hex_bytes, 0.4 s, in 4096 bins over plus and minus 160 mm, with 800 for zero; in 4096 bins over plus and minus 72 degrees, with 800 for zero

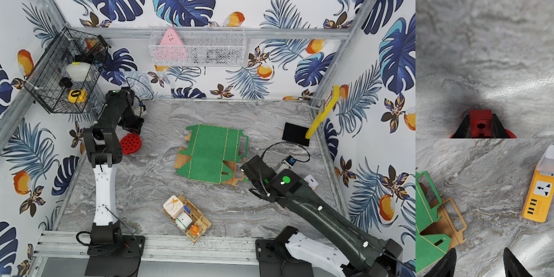R 203 728 317, 22 82 54, 72 24 -65, 53. L -357 867 626, 1 100 1, 95 -1 -30, 22. Camera 903, -1 83 56, 100 1 0

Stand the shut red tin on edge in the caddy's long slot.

6813A45DBA356FD6EA82877FBE96B770D89A77BE0B
